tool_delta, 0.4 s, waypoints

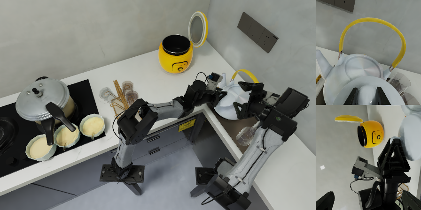R 307 555 405, -32 40 86, 3 91 -41, 91. L 301 673 504, 91 15 38, 41 -32 -85, 27. Camera 900, -1 84 54, 100 1 0

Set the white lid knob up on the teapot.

R486483448508524486501 L498515563515499535473
